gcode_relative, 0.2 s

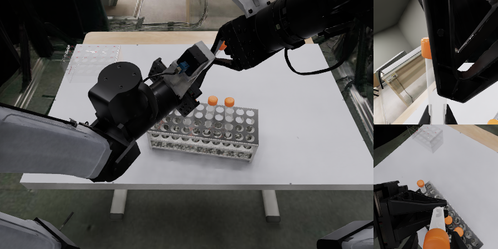R 293 -44 269, 43 53 -73, 68 -72 -13, 37. L 322 -18 220, 72 -69 5, -59 -66 -46, 14. Camera -56 14 549, 59 0 -81, 0 -100 0

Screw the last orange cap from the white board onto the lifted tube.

T1 G91 G1 X-1.8 Y-1.0 Z-4.2 A2.5 B-3.8 C0.5 S38.3
T2 G91 G1 X0.0 Y0.0 Z0.0 A0.0 B0.0 C0.0 S0.0
